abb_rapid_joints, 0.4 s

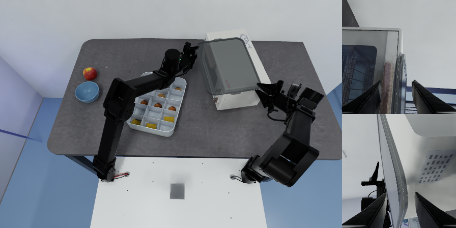R joints -37 70 42 -14 -72 50, 313 -332 208, 76 61 -22, -18 -13 -97, 33. L joints -35 128 95 29 8 -88, 532 -91 201, 74 -67 -9, 7 -6 100, 36. Camera -181 10 885, 48 2 -88, 1 -100 -2
T_ROB_R: MoveAbsJ [-37.2,69.6,42.0,-13.7,-71.8,49.6], vmax, fine, tool0;
T_ROB_R: g_MoveTo 33.0;
T_ROB_L: MoveAbsJ [-35.0,128.2,94.7,28.7,7.7,-88.0], vmax, fine, tool0;
T_ROB_L: g_MoveTo 35.9;

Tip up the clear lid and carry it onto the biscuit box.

T_ROB_R: MoveAbsJ [-37.0,69.4,41.1,-11.8,-71.3,50.8], vmax, fine, tool0;
T_ROB_R: g_MoveTo 0.0;
T_ROB_L: MoveAbsJ [-35.1,128.3,94.6,28.3,6.9,-88.0], vmax, fine, tool0;
T_ROB_L: g_MoveTo 34.9;
